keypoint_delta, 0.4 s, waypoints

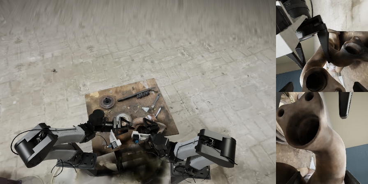R 47 862 383, -49 22 84, 25 -89 38, 63. L -40 856 358, 96 28 8, -28 96 -1, 85. Camera 977, 1 82 57, 100 -2 0

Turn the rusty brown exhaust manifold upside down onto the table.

R490495511493497499500489501 L512502502502501505501491504
